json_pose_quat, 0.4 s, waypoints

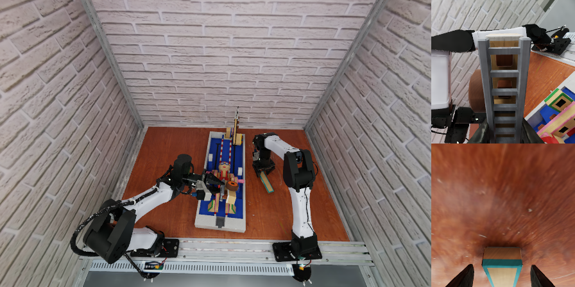R 368 -213 20, -27 -8 -96, 30 -95 0, 56. L 194 28 217, -17 -98 -14, -60 21 -77, 31. Camera -118 50 890, 63 1 -78, 2 -100 1
{"right": {"position": [0.368, -0.213, 0.020], "rotation": [0.021, 0.978, 0.152, -0.141], "gripper": 0.056}, "left": {"position": [0.194, 0.028, 0.217], "rotation": [0.273, 0.188, -0.730, 0.598], "gripper": 0.031}}

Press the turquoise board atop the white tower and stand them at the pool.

{"right": {"position": [0.371, -0.212, 0.018], "rotation": [0.021, 0.979, 0.153, -0.132], "gripper": 0.055}, "left": {"gripper": 0.000}}
